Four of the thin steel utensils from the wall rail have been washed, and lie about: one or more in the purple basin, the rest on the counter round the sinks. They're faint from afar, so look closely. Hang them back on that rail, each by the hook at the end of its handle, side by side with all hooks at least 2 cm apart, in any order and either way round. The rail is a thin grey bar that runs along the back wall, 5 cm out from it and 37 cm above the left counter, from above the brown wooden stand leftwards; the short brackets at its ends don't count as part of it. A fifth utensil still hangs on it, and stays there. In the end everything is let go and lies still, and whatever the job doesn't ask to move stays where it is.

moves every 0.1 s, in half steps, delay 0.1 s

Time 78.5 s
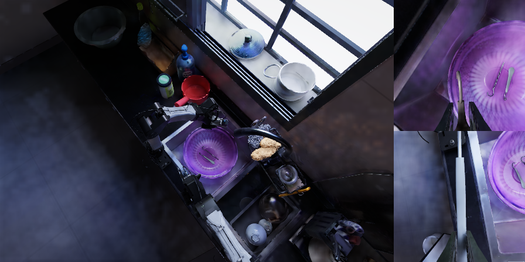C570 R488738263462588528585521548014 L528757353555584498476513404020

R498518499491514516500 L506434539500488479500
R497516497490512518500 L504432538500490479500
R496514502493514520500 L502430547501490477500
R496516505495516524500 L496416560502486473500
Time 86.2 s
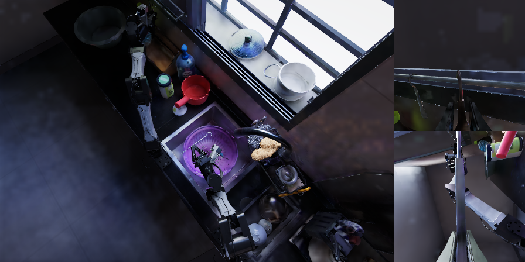C570 R495714309449482584476597507014 L443680483549481585587508452020

R510528501493502499500 L499514510
R507522498 L500504506
R503514497 L502496501
R500512497
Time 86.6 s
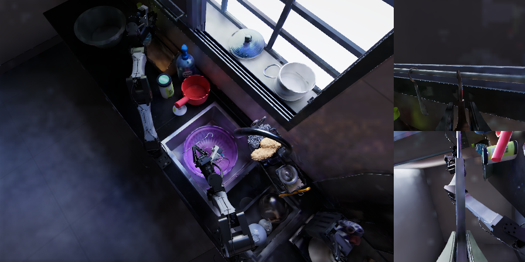C570 R496716309450483585476597505014 L443682484548482586588507452020

R500512497
R500512497
R500512497
R500512497
R500510497
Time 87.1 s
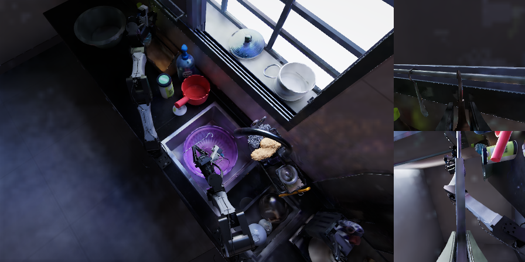C570 R496716309450484585477597504014 L443682484548482586588507452020

R500506497
hold
hold
hold
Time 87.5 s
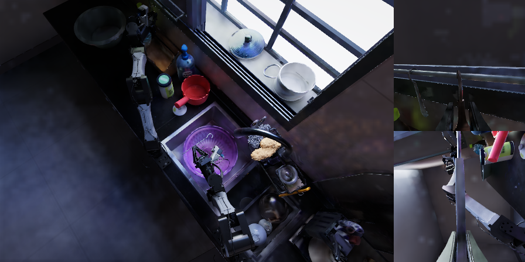C570 R496717309450485585477597504014 L443682485548482586588508452020

hold
L502500501
L505498504
L511500509
L515500510
L519502514
L521502518
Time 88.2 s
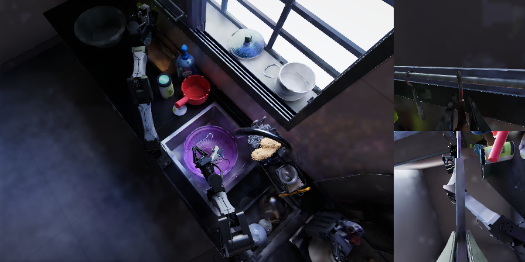C570 R496717308450485585477597504014 L446682486549482585587508452020

L521502518
L521504518
L520508517
L515512516
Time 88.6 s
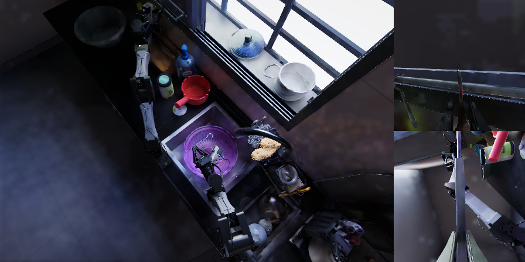C570 R496717308450485585477597504014 L450682489549482585587508452020

L508512509
L502514507
L500514506
L502514504
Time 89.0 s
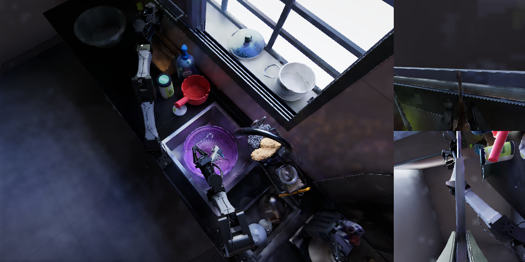C570 R496717308450485585477597504014 L451684491548482586587508452020

L502516504
L503516503
L502518504
L502522504
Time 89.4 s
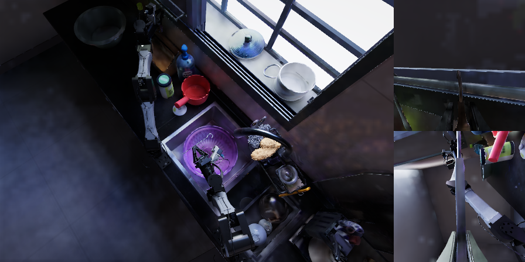C570 R496717308450485585477597504014 L452684491548481585588509452020

L502524504
L500522503
L500522503
L499524504
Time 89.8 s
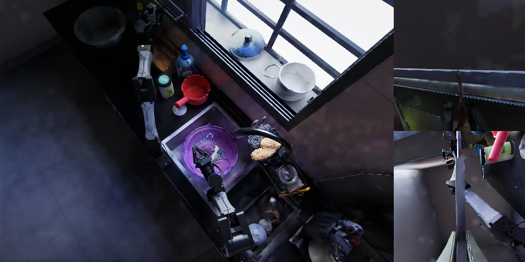C570 R496717308450485585477597504014 L452684491548480585588509452020

L499524504
L499524504
L499524504
L499524504
L500522503
L500520503
L499512502
L500506500
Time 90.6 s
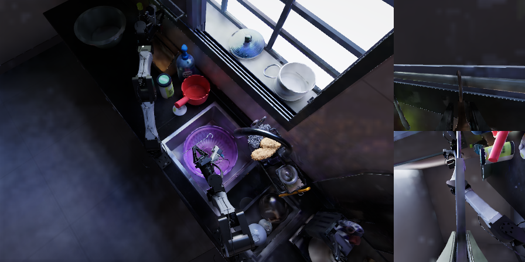C570 R496717308450485585477597504014 L452686491548482586588508452020

L500506500
L500506500
L500506500
L500506500
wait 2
